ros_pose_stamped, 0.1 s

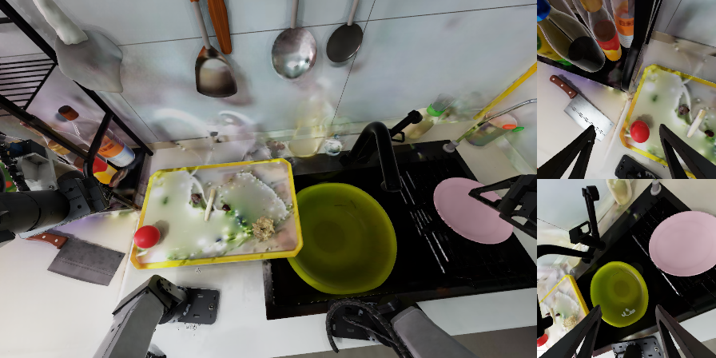R 212 -386 210, 52 9 -85, -41 -85 -34, 69. L 180 389 194, 42 31 -85, 51 -86 -6, 81. Camera 66 -9 551, 46 7 -88, 7 -100 -4
right_pose: {position: {x: 0.2125, y: -0.3860, z: 0.2099}, orientation: {x: -0.927, y: 0.253, z: -0.251, w: 0.116}}
right_gripper: {position: 0.0694}
left_pose: {position: {x: 0.1801, y: 0.3888, z: 0.1939}, orientation: {x: -0.930, y: -0.247, z: -0.252, w: 0.098}}
left_gripper: {position: 0.0805}

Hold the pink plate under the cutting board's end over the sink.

right_pose: {position: {x: 0.2062, y: -0.4081, z: 0.1907}, orientation: {x: -0.903, y: 0.292, z: -0.271, w: 0.163}}
right_gripper: {position: 0.0657}
left_pose: {position: {x: 0.1662, y: 0.4164, z: 0.1746}, orientation: {x: -0.908, y: -0.292, z: -0.274, w: 0.122}}
left_gripper: {position: 0.0787}
